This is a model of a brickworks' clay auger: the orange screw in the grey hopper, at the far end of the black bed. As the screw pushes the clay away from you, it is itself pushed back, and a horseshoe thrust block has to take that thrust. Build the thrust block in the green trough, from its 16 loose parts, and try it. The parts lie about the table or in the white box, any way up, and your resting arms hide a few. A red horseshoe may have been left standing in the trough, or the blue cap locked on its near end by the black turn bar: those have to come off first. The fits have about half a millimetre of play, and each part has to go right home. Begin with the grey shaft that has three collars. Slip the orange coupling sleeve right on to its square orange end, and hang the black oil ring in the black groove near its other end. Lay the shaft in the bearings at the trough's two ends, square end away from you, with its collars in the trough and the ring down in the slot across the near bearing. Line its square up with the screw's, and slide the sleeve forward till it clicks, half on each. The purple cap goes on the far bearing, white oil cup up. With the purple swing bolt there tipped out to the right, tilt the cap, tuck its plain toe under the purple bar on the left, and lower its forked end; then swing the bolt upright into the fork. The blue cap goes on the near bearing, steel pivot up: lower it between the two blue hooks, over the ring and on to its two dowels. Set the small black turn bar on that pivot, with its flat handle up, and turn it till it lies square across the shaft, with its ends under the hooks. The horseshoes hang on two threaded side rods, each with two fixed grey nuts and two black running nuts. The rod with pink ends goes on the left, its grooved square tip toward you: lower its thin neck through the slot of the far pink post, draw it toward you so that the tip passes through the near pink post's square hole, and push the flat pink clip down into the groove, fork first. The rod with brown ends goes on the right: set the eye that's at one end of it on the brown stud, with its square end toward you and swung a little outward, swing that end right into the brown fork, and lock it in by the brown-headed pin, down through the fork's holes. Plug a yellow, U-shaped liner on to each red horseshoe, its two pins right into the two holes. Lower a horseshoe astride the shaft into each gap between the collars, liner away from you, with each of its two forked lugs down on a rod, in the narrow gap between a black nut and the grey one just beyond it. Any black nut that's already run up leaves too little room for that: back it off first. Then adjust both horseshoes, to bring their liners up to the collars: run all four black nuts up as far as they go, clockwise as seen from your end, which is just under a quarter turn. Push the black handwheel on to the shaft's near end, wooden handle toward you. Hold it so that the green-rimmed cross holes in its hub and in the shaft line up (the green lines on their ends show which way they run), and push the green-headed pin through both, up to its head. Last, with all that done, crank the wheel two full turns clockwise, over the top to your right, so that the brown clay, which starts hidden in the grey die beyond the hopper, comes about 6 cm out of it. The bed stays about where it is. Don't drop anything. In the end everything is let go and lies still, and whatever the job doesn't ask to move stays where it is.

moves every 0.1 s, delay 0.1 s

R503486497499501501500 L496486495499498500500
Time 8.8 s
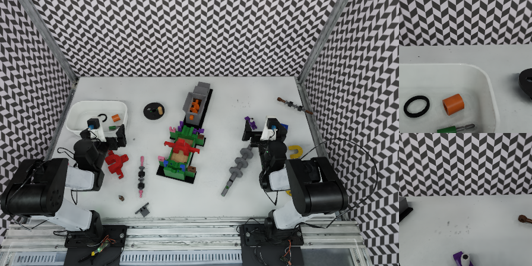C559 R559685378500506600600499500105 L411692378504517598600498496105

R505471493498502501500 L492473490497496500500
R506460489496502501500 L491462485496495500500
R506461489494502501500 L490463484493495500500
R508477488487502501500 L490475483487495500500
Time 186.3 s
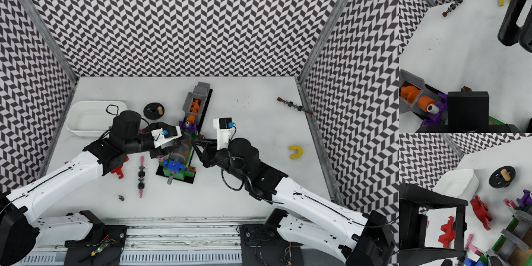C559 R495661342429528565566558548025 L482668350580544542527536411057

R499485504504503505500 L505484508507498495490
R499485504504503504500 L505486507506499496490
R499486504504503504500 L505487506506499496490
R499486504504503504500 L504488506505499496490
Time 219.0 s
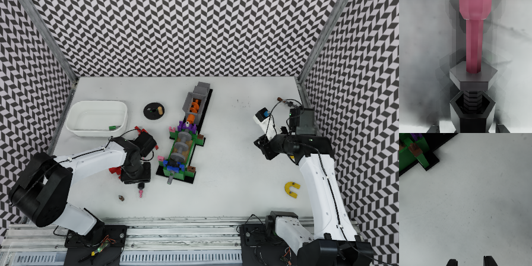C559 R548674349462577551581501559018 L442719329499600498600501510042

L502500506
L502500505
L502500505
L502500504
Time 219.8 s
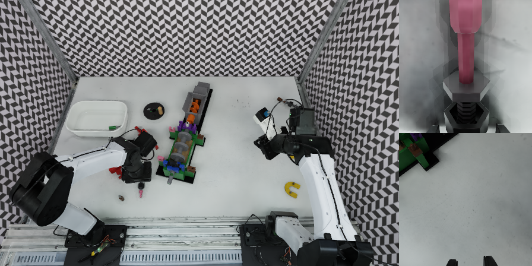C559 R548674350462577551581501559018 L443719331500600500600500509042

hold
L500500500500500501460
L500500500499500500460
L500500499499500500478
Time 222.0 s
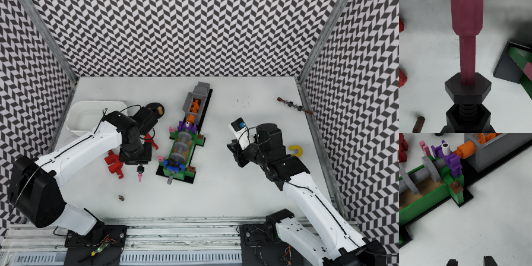C559 R523679349448559562577501564018 L448692339500600501600500503023

R475506509508504507500 L515464513499509500490
R476504509509504507500 L516467515499510500490
R477500509510504508500 L518470516498510501490
R477499509510504508500 L521479519499510500490
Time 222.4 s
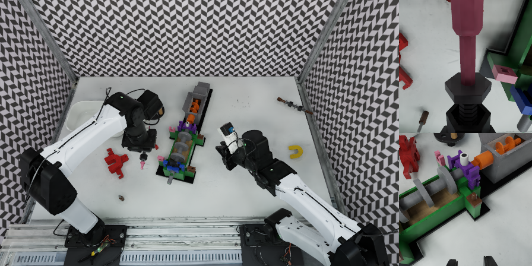C559 R513682349444553564576502565018 L453681346500600502600500496023

R478498508510504508500 L524485522500511500490
R479498508510504508500 L525490524501512499490
R479498507510504508500 L526502525501512499490
R479498507510504508500 L526513525501512499490
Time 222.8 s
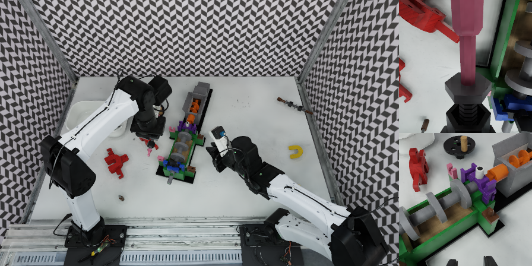C559 R505684350441545567575501566018 L460678356500600502599500487023

R480497506510503508500 L525521523500512499490
R482496506509504508500 L522527520500510499490
R485494506509504508500 L519527516502508498490
R487494506508503507500 L517523513503506497490
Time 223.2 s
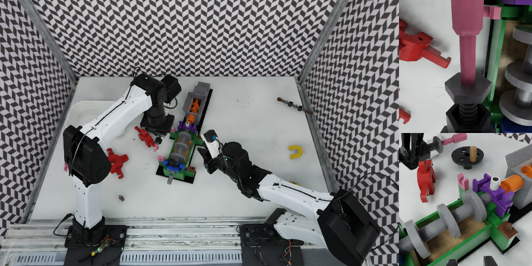C559 R498685350438538569575501566018 L464687362498600499598502478023

R491495505507503506500 L515521510503505497490
R493496504506503505500 L514520509502504498490
R496497502504503504500 L512516506502503498490
R496499501504502504500 L510514504502502498490
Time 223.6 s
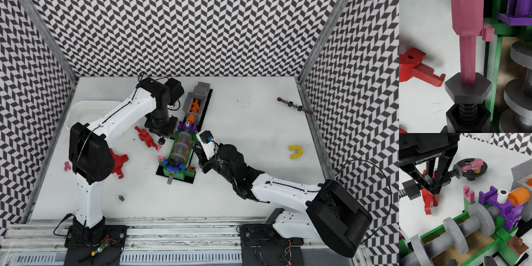C559 R494684351437532571575501566018 L466693364498600500597501475023

R495500501504502503500 L508512503
R494503500504502503500 L508511503
R494502500504502503500 L507511503
R495501501504501503500 L507511503502500498490
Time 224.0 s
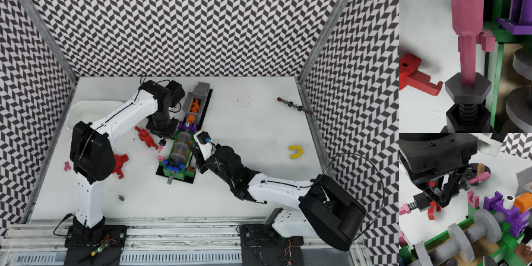C559 R491685351436530571574500567018 L466695364499600500597501475023

R495500501504501503500 L506512502
R496500500503501502500 L506509503
R498499499503502502500 L506506502
R501499500502502501500 L507503503
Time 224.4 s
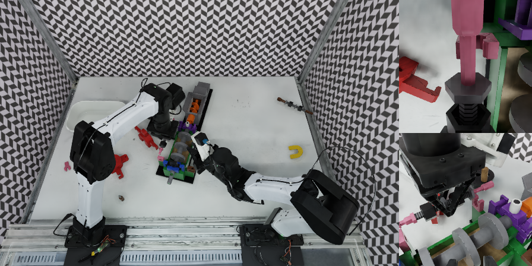C559 R489685351435527571574500567018 L466698364499600500597501475023

R503500501502502501500 L506502502
R503501501 L506502502
R503502501 L506502501
R503503500 L505502501
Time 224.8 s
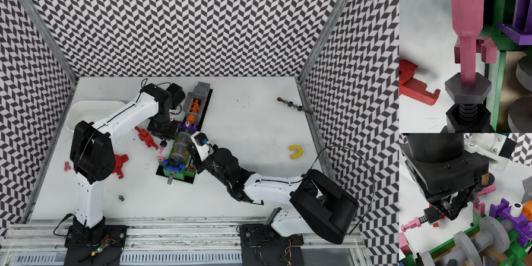C559 R490685351435525572575500567018 L467698365499600501597501475023

R502503500 L504501500
L503500500
hold
hold
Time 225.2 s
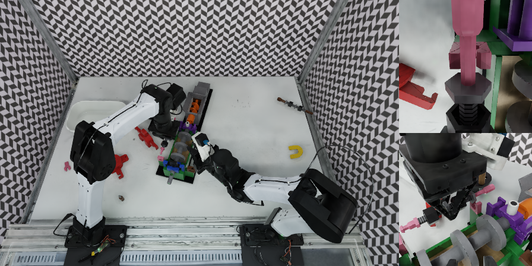C559 R490685351436525573575500566018 L468699365500600502597500474023

hold
hold
L499502498
L499505498
L499506498
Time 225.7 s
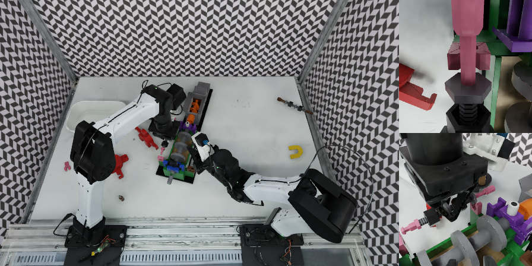C559 R490685351436525573575500566018 L467700365499600501597501475023

hold
L502498502
L501497501
L501496501
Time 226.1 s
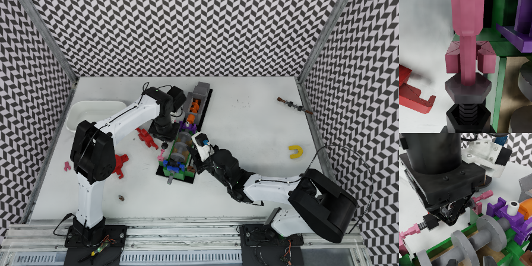C559 R490685351436525573575500566018 L467701364499600501597501475023

L501496501
L501496501
L500496501
L500497501
L500497501
L500497501
L500497501
L500497501
L500497501
L500497501
L500497501
L500497501
L500497501
L500497500
L500497500
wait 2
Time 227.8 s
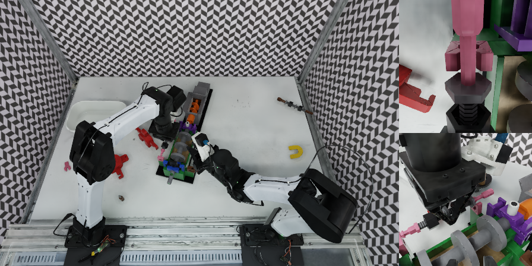C559 R490685351436525573575500566018 L467700365500600501597500475023

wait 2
L500504500
L500507500
L500510500
L499512499
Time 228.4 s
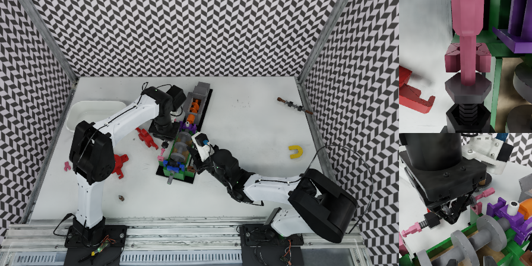C559 R490685351436525573575500566018 L468701365500600502597500475023

L499513499
L499514499
L499512499
L499510498
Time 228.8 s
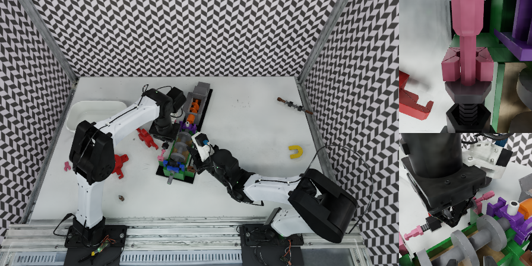C559 R490685351436525573575500566018 L468703365500600502597500475023

L499507499
L499507498
L499507498
L499507498
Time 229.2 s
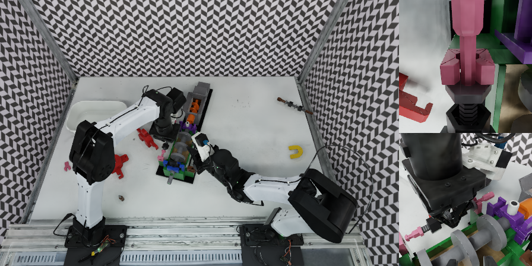C559 R490685351436525573575500566018 L468703365501600503597500475023

L499506498
L499504499
L499503499
L499503499
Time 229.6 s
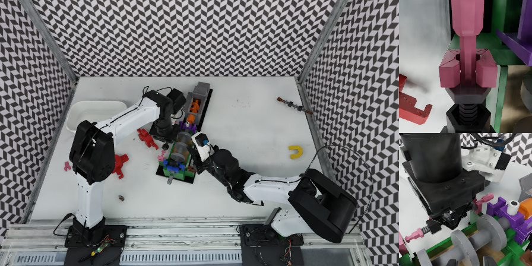C559 R490685351436525573575500566018 L468704365500600502597500475023

L499503499
L500503499
L499503499
L499503499
L499503499
L500503499
L500502499
L500502500
L500502500
L500502500
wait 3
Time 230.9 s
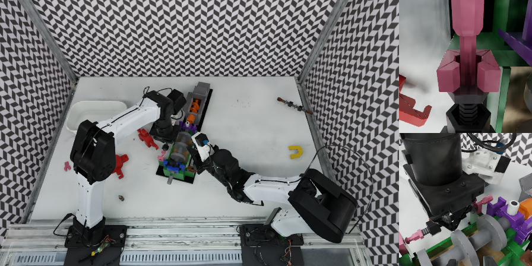C559 R490685351436525573575500566018 L467705364500600501597501475023

hold
L500498500
L500498500
L501498500
L501498500
L501498501
L501498501
L501498501
L501498501
L501498501
hold
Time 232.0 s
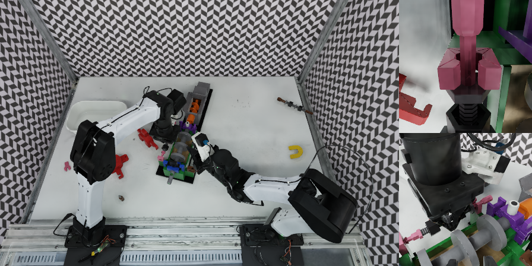C559 R490685351436525573575500566018 L467704365500600501597501475023

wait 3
L500497498
L499495496501500499490
L499492495502500498490
L499491495
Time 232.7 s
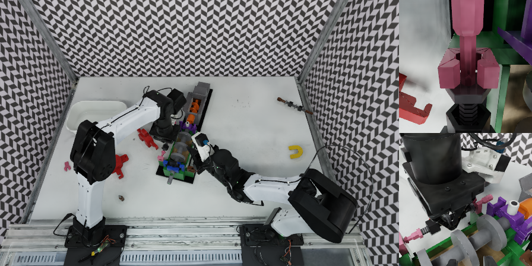C559 R490685351436525573575500566018 L467705364500600501597501475023

L499491493502499498490
L499490491503499498490
L499491492503499498490
L498492490503499498490
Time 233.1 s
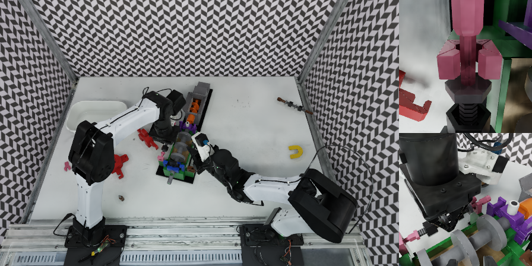C559 R490685351436525573575500566018 L467704362500600501597500475023

L498492491503499498490
L498492493503499498490
L499494494502499499490
L499497495
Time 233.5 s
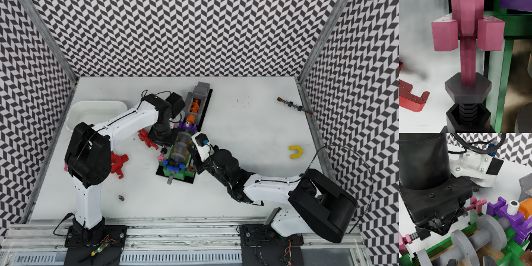C559 R490685351436525573575500566018 L466704360500600501597500475023

L498499493501500500490
L498500492
L498500492
L498500492
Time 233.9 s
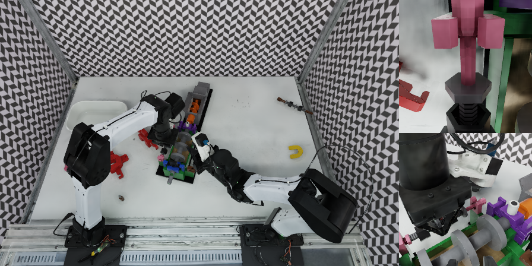C559 R490685351436525573575500566018 L466704360500600502597500475023

L498500492
L498500492
L498500492
L500500500500500500490
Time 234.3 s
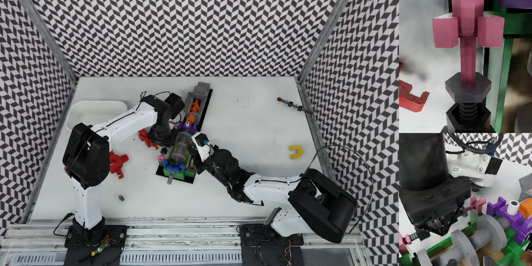C559 R490685351436525573575500566018 L466704360501600502597500475023

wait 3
L499500497
L498499494
L498499494
L498500492
L498500491
L498500492
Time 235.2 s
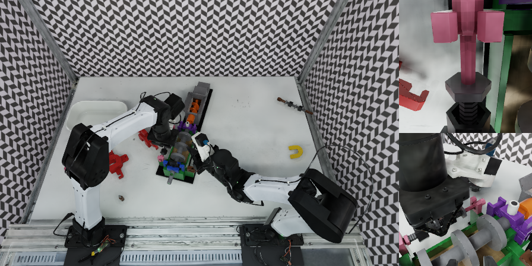C559 R490685351436525573575500566018 L466704359501600502597500475023

L498500494
L498500494
L499500494
L499500494
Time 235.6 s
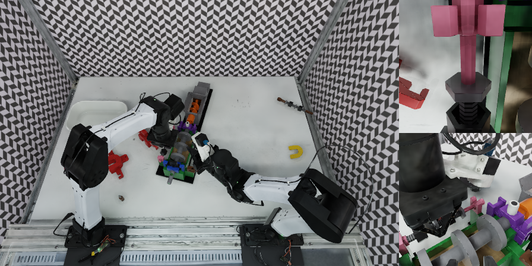C559 R490685351436525573575500566018 L466704359501600503597500475023

L498500494
L498500494
L498500494
L498500494
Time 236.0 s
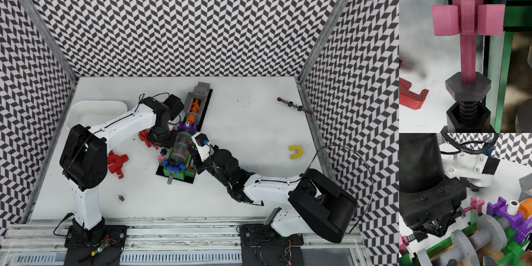C559 R490685351436525573575500566018 L466704359502600504597499475023

L499500497499500500490
L500500500500500500490
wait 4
L500500500500500500514
L500500500500500500510
L500500500500500500508
L500499502
L500498504
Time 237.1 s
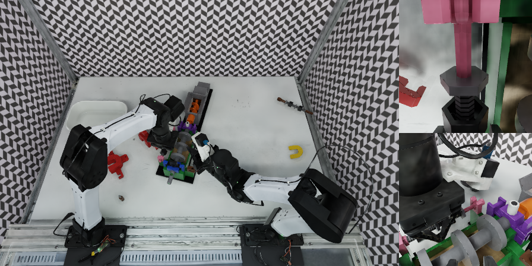C559 R490685351436525573575500566018 L466705358501600503597500474032

L500498504
L500498504
L500498504
L501498503
L501498503
L502498503
L502499503
L501499503
L501499502
L501499502
L500499501
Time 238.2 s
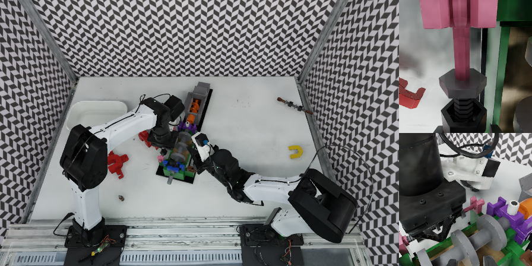C559 R490685351436525573575500566018 L467705359502600503597499474032

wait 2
L500484500
L499470499
L492461498501499500500
L483461493500497501500
L468470487499495502500
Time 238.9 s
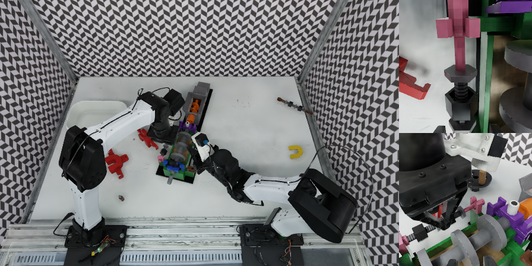C559 R490685351436525573575500566017 L466693360504600507597498475032

L458478485498494503500
L453485482497493504500
L452491481497493505500
L453494482498493505500
